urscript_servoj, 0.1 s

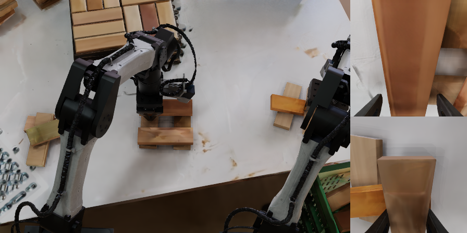R joints -28 124 93 -60 -11 -15, 373 -385 35, 7 18 -98, -20 -96 -19, 45. L joints -25 126 96 -61 -1 62, 374 55 32, -1 2 -100, -100 -5 1, 69. Camera -297 -30 1112, 51 1 -86, 3 -100 0
servoj([-0.4800, 2.1638, 1.6156, -1.0420, -0.1968, -0.2704]) # right
rq_move(133) # right
servoj([-0.4394, 2.1985, 1.6763, -1.0661, -0.0125, 1.0833]) # left
rq_move(67) # left

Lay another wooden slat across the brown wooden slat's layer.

servoj([-0.4800, 2.1306, 1.6895, -1.1469, -0.1968, -0.2705]) # right
rq_move(255) # right
servoj([-0.4387, 2.1649, 1.7758, -1.1976, -0.0126, 1.0838]) # left
rq_move(64) # left
